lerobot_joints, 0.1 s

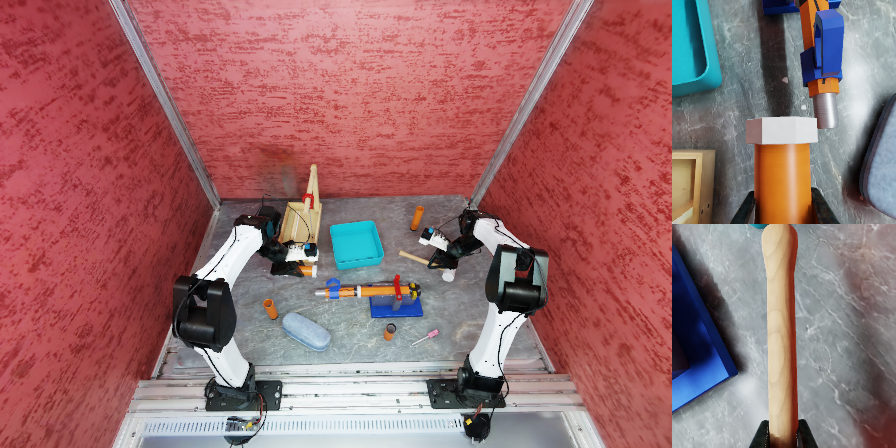R joints -11 118 90 -67 -32 -70, 378 -285 69, 2 52 -86, 85 -46 -26, 15. L joints -9 100 83 -69 32 83, 315 161 147, -3 -54 -84, -100 7 -1, 28. Camera -116 51 888, 64 0 -77, -1 -100 0
{"right_j1.pos": -10.7, "right_j2.pos": 117.5, "right_j3.pos": 89.7, "right_j4.pos": -67.4, "right_j5.pos": -31.6, "right_j6.pos": -70.3, "right_grip.pos": 16, "left_j1.pos": -8.9, "left_j2.pos": 99.9, "left_j3.pos": 83.4, "left_j4.pos": -69.3, "left_j5.pos": 32.3, "left_j6.pos": 83.1, "left_grip.pos": 30}

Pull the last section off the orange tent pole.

{"right_j1.pos": -8.2, "right_j2.pos": 115.4, "right_j3.pos": 89.7, "right_j4.pos": -75.7, "right_j5.pos": -37.4, "right_j6.pos": -66.1, "right_grip.pos": 0, "left_j1.pos": -12.6, "left_j2.pos": 100.8, "left_j3.pos": 88.0, "left_j4.pos": -64.8, "left_j5.pos": 30.6, "left_j6.pos": 83.6, "left_grip.pos": 0}
